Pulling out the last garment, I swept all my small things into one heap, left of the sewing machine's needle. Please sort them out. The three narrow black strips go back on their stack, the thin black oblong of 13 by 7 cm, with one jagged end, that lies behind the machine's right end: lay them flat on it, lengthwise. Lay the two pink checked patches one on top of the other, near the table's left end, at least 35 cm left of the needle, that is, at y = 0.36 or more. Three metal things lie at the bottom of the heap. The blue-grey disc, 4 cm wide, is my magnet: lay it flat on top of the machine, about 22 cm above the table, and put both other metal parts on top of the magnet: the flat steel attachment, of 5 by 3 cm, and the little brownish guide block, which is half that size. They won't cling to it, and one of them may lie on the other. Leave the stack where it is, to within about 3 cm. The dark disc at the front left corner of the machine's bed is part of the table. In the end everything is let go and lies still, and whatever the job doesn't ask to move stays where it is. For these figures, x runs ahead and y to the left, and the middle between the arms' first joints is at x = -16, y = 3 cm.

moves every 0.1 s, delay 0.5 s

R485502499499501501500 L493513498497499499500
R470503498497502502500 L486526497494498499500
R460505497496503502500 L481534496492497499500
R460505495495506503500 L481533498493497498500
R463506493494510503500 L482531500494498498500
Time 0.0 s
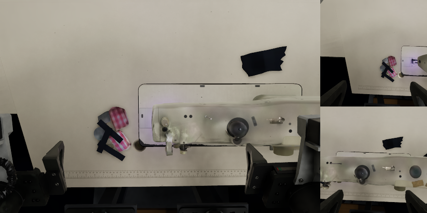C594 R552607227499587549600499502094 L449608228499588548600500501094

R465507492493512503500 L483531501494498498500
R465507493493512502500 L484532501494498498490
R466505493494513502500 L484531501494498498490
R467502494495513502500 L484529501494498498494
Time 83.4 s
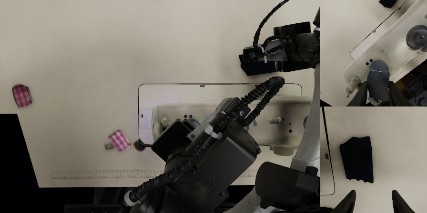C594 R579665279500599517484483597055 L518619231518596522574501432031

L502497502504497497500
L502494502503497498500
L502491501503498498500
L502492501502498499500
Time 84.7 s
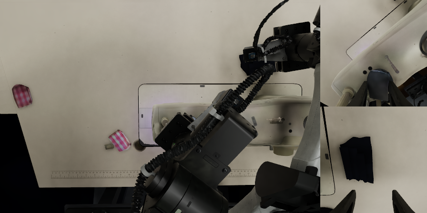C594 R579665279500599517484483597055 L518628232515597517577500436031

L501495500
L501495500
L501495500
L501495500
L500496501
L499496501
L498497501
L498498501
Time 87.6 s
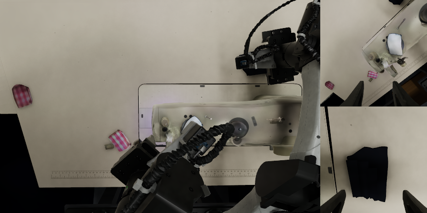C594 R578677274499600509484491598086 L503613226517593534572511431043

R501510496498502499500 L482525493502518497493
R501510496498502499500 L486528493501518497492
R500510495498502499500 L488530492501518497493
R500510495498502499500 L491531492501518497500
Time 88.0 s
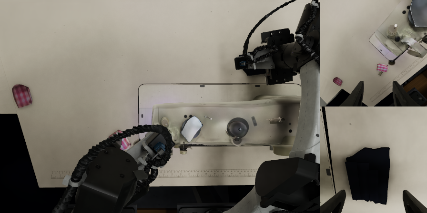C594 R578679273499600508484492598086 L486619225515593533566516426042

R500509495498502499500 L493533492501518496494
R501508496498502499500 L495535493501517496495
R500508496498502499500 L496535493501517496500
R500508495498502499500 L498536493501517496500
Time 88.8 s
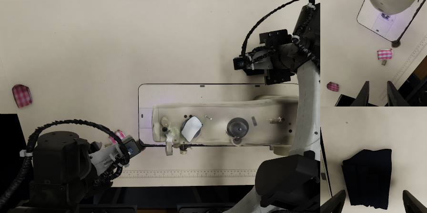C594 R578682274500600509484491598086 L471642218517597518546508412026

R500504496498502499500 L502541495499514495500
R501503496498502499500 L503531497500511495500
R501501498 L504526498501509495500
R500501498 L506523498502507494500
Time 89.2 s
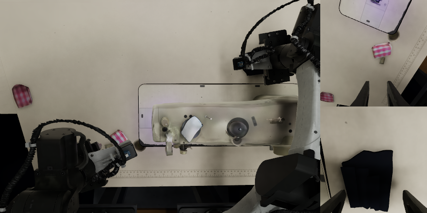C594 R578683274500600508484492598086 L467655214517598512535505406026

R499501498 L506524496500506494500
R499501498 L506522496499505494500
R499501498 L506518497500504494500
L507516496500504494500
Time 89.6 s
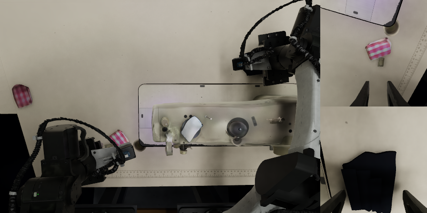C594 R578684273500600507485493599086 L465665213518598507524503403026

L507515495499503494500
L507514494499503494500
L507514494499503494500
L507514493499503494500
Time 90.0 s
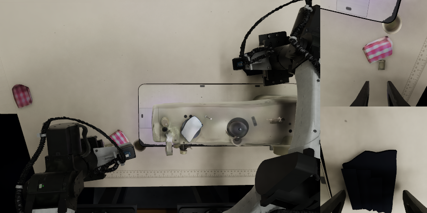C594 R579684273501600507486493599086 L465671212518598506520502402026

R500500499500500500495 L507511494499502494500
R500500499500500500495 L507508494499501494500
R500500500500500500492 L507506494499501494500
R500498502501500500493 L507506493499501494500
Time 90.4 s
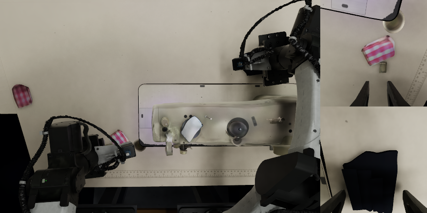C594 R579684272501600507486493599086 L464674213518598506518503402026

R500498502 L507506492498501494500
R500498502 L508506492498501494500
R500498502 L507504494498501495500
R501498502 L505502497499501496500
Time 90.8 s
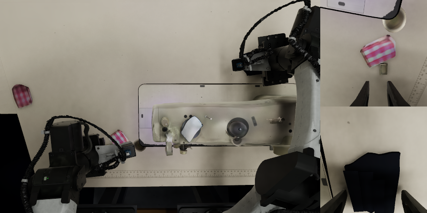C594 R578684272501600506486494599081 L464676213518598506516503401026

R501498502 L503501499
R500498502501500500495
R500498502501500500495
R500498502501500500492
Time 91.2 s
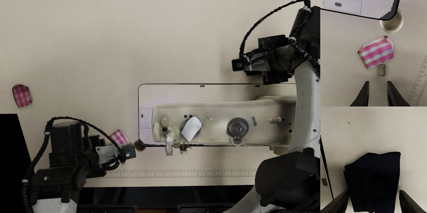C594 R578684272501600506486494599076 L465677212520598505516501401026

R501498501501500500494
R500498502
R500498502
R500498502
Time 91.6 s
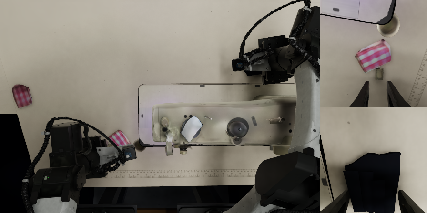C594 R578684272501600506486494599072 L466677211523597504516501401026

R500498502
R500498501500500500495
R500499501500500500495
R500499501500500500494
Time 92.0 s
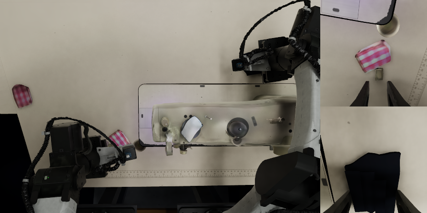C594 R578684272501600506486494599066 L466677211524597504516500401026

R500498501
R500499501
hold
hold
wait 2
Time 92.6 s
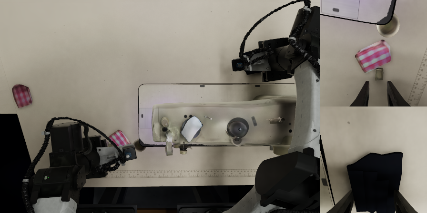C594 R578684272501600506486494599059 L466677211524597504516500401026

hold
hold
hold
hold
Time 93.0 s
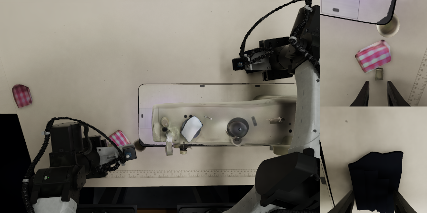C594 R579684272501600507486494599058 L466677211524597504516500401026

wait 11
R500499501501500500528 L500505499
R500500500500500500528 L500511499
R500500500500500500515 L500515499
L500515501
R500494501 L499511504
R500489502 L499509505503500501500
R500478504502500500500 L499507504
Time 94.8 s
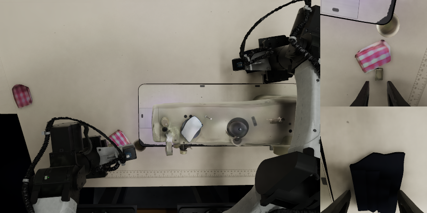C594 R578684272501600506486494599078 L466678211524597504516500401026

R500471504504500500500 L500506503
R499476501 L499504503
R498473501503500500500 L499503503
R498467503504500500500 L499502503
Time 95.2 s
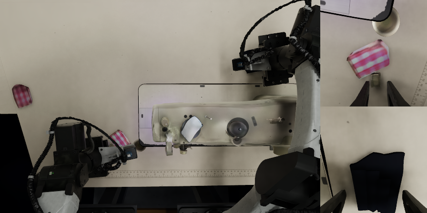C594 R579683272501600506486494599085 L466682210524597502516499401026

R499464504505500500500 L499502502
R499465503505500500500 L499502501
R498469501505500500500
R497470501505500500500
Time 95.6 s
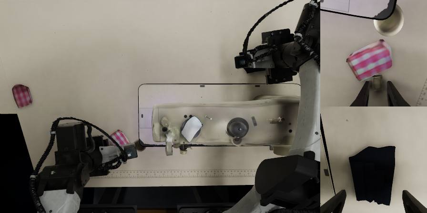C594 R579680273501600507486493599085 L466684210523597504516500401026

R498469502505500500500
R498466503506500500500
R498465504507500500500
R498470502506500500500
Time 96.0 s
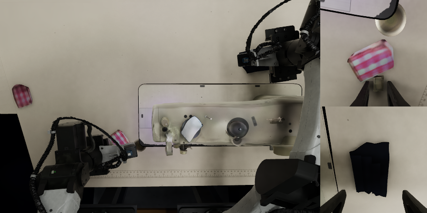C594 R579675274501600508486492599085 L466684210523597504516501401026

R497472502506500500500 L500501500
R498472503506500500500 L500501500
R498472503506500500500 L500501500500500499495
R498472503506500500500 L500501500500500499495
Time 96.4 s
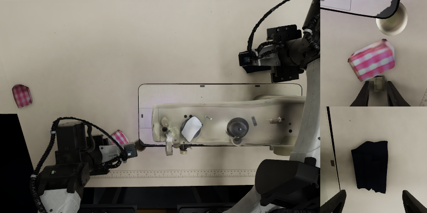C594 R579673275501600508486492599085 L466684211523597505516501401026

R498475503506500500500 L501501499500500499492
R498477503506500500500 L501501500500500500492
R499484503504500500500 L501501500500500500492
R499493501 L501501501501500500493
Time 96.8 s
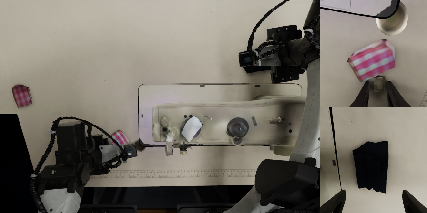C594 R579672274501600508486492599085 L466685211523597505516501401025

R500502500 L500501502501500500494
R500506499 L500501501500500500495
R500505499 L500501500500500500495
R500505500 L500501500500500500506
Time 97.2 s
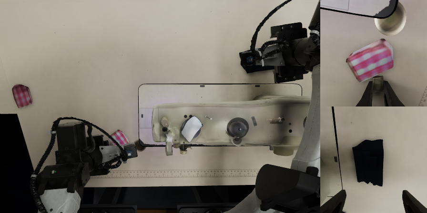C594 R579666275501599512486488598085 L466685210523597504516500401016

R500505499
R500505499
R500505500
R500505500
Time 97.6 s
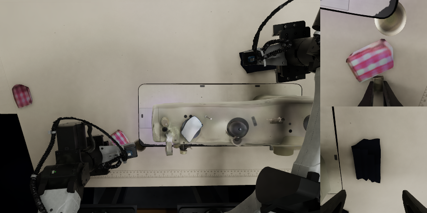C594 R579664275501599514486486598085 L466685210523597504516500401014

R500505500
R500505499
R500505499 L500495500
R500504500 L500488500
R500504500 L503464503500496498500
R500504500 L506440506501492496500
R501504499 L511419510501488494500
R501504499 L517410509501484491500
R500503500 L525414500497483487500
R500503500 L531417494495482485500
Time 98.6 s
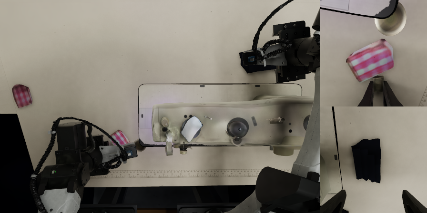C594 R579664275501599514486486598085 L466684210523597504516500401014

L537419492494482485500
L541417492495482486500
L547420490496481488500
L549424488495480489500
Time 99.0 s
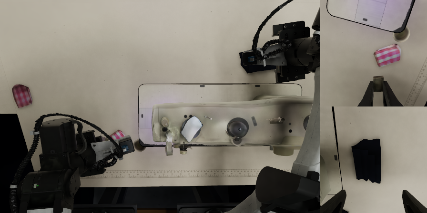C594 R579664275501599514486487598085 L467665218524596513527506404014

L552433487494479492500
L551441489494478495500
L545457492493478500500
L536468495493478503500
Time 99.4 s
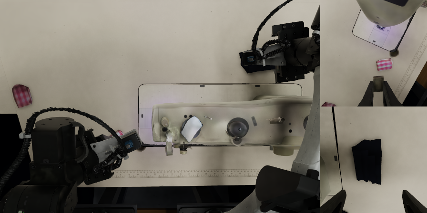C594 R578665275501599513486487598085 L477643222531593517541503409014

L529473498495478505500
L526477505497479506500
L527480511499481507500
L519484511499484506500
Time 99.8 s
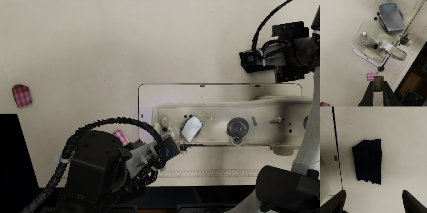C594 R578665275501599513486487598085 L496623222536591521553498415014

L513493513500485506500
L507497512500486506500
L503495508501490504500
L501498506502492503500
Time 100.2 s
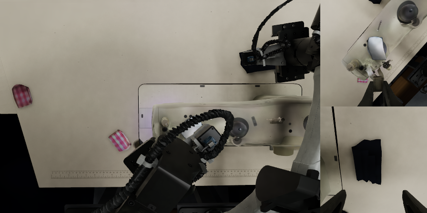C594 R578665275501599513486487598085 L511617224530593520565496424014

L499499504502494502500
L499497502503496501500
L500501501503498501500
L500504501503499501500
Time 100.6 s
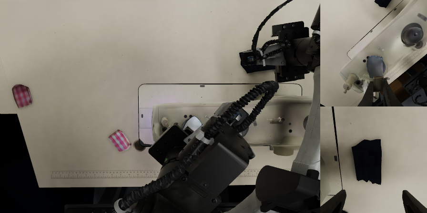C594 R578665275501599513486487598085 L518619229522596520574497432014

L501501502503499500500
L501496502504499500500
L501494502503499500500
L500496501502499501500
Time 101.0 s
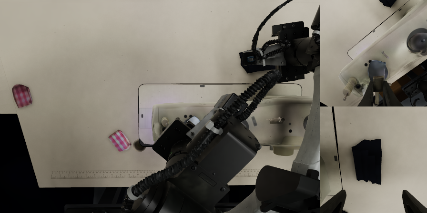C594 R578665275501599513486487598085 L518621231519596520577498436014

L500498501501500502500
L500499501
L500498500
L499495499502500502500
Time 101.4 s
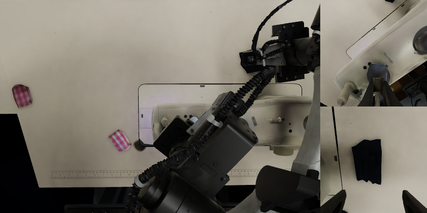C594 R578665275501599513486487598085 L518625231517597518578498437014

L499495499
L499495499
L499494499
L499494499
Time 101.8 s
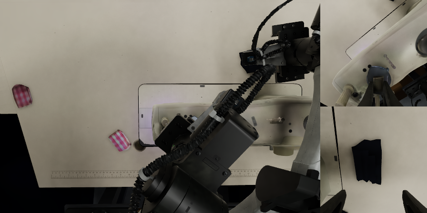C594 R578665275501599513486487598085 L519626231516597517578498437014

L499494499
L499494499
L499494499
L499494500
L499494500
L499496500
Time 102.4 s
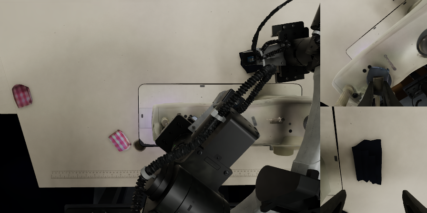C594 R578665275501599513486487598085 L519627231515597517578499437014

L499498499
L499499499
L499499499
hold
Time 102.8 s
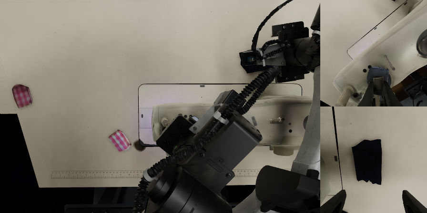C594 R578665275501599513486487598085 L519626232514597519578501437014

hold
L500499500500500499514
L500499500500500499511
L500499500500500499507
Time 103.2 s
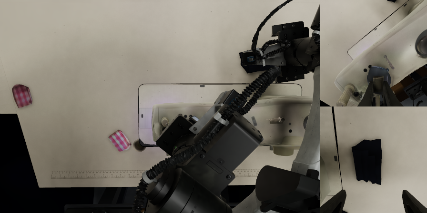C594 R578665275501599513486487598085 L519625232514597519578501437014

hold
hold
hold
L500494500
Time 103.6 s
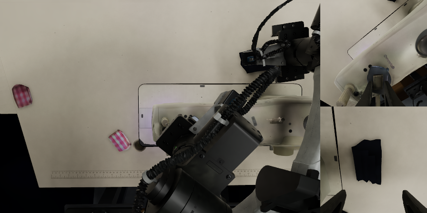C594 R578665275501599513486487598085 L519625232514597519578501437021

L500489500
L494478490502496496500
L488474480504492493500
L478482470504487490500
L472485463506483486500
L470491467505481485500
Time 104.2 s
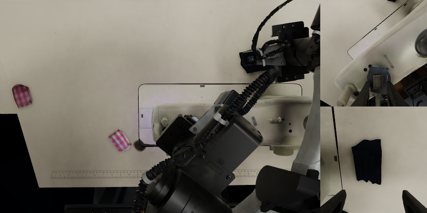C594 R578665275501599513486487598085 L519625232514597519578501437025

L473495478503480484500
L473503488499480487500
L471511492495480489500
L472518494492481491508
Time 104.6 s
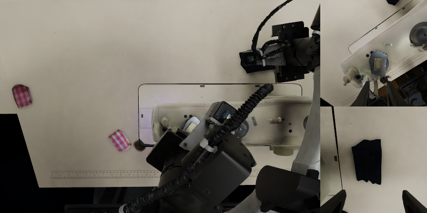C594 R578665275501599513486487598085 L514619225518596523582498443025

L473523493490482492508
L476528495489482493512
L479533497489483495508
L483536499490483496512
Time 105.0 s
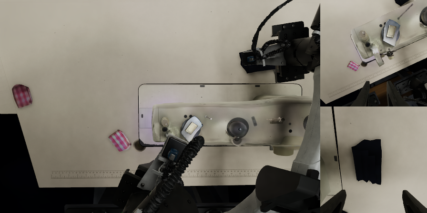C594 R578665275501599513486487598085 L503617216522593529590492458025

L485538501491482497508
L487539503492481498512
L488539504493480498508
L490541506494480499511
